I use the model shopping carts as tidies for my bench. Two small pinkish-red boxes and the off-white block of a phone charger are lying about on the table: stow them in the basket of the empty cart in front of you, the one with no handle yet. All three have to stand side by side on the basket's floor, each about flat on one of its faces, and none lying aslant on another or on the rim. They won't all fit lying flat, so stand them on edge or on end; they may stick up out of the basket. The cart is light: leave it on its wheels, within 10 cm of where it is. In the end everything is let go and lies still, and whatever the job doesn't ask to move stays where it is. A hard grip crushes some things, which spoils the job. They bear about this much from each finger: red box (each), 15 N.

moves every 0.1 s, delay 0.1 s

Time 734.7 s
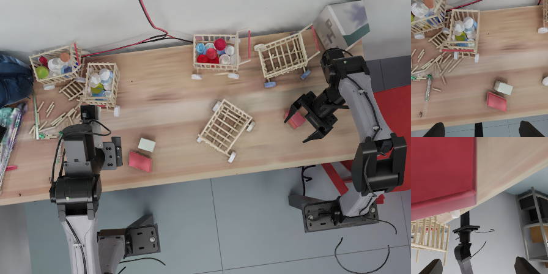C586 R561840276448570451565496425068 L440799269503589546600497501071

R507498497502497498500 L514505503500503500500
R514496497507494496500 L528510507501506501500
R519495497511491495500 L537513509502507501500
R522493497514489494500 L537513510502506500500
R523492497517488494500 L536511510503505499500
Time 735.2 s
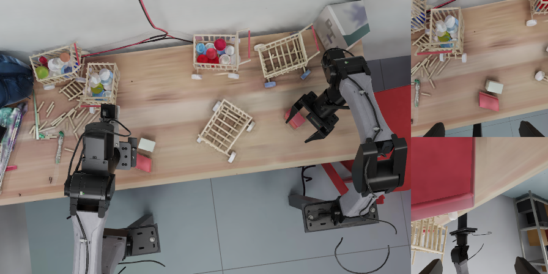C586 R564840276452574453569499427068 L452804270507590544599497490071

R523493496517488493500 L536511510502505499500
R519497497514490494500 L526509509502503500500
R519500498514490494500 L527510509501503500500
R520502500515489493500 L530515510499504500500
